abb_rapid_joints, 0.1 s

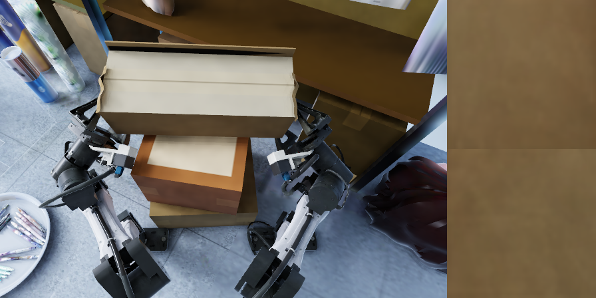R joints -38 38 22 80 -69 -20, 191 -178 391, 69 65 32, -15 -31 94, 90. L joints 39 42 23 83 67 24, 202 194 404, 71 -61 36, 24 -28 -93, 90. Camera -171 -35 890, 49 -1 -87, -1 -100 1
T_ROB_R: MoveAbsJ [-37.8,37.9,21.5,80.5,-68.7,-20.1], vmax, fine, tool0;
T_ROB_R: g_MoveTo 89.9;
T_ROB_L: MoveAbsJ [38.7,42.1,23.4,82.9,66.6,24.4], vmax, fine, tool0;
T_ROB_L: g_MoveTo 90.2;

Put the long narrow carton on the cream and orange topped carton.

T_ROB_R: MoveAbsJ [-35.8,34.6,20.2,81.7,-71.6,-19.0], vmax, fine, tool0;
T_ROB_R: g_MoveTo 88.3;
T_ROB_L: MoveAbsJ [42.1,38.9,20.2,81.2,73.3,23.0], vmax, fine, tool0;
T_ROB_L: g_MoveTo 88.3;
